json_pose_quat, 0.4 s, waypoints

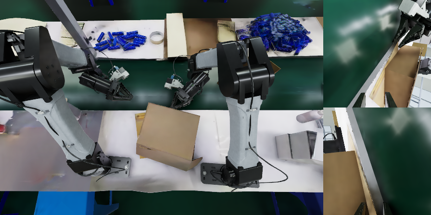R 256 -23 5, -61 63 -47, 33 -34 -88, 22. L 280 173 40, -16 -85 -50, -8 -49 87, 25. Camera 31 5 557, 37 4 -93, 7 -100 -2
{"right": {"position": [0.256, -0.023, 0.005], "rotation": [0.477, -0.794, -0.323, 0.193], "gripper": 0.022}, "left": {"position": [0.280, 0.173, 0.040], "rotation": [0.498, 0.863, -0.074, -0.049], "gripper": 0.025}}

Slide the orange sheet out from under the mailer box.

{"right": {"position": [0.252, -0.024, 0.009], "rotation": [0.468, -0.796, -0.326, 0.201]}, "left": {"gripper": 0.026}}
